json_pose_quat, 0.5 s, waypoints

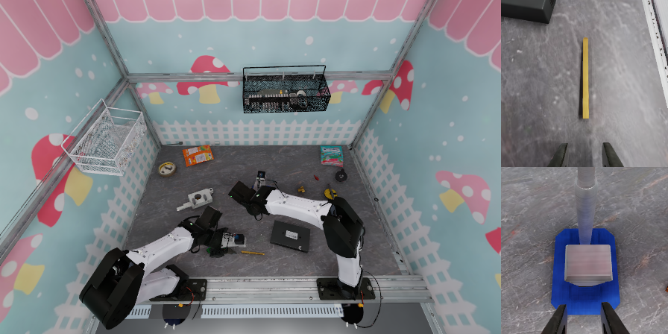R 331 4 114, 67 -13 -73, -19 -98 0, 30. L 135 108 40, -5 -63 -77, -100 9 -1, 28. Camera -125 46 876, 63 -1 -78, -1 -100 0
{"right": {"position": [0.331, 0.004, 0.114], "rotation": [0.036, 0.925, -0.088, 0.367], "gripper": 0.030}, "left": {"position": [0.135, 0.108, 0.040], "rotation": [0.247, 0.633, -0.697, 0.229], "gripper": 0.028}}

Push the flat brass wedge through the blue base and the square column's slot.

{"left": {"position": [0.131, 0.080, 0.013], "rotation": [0.265, 0.633, -0.687, 0.241]}}
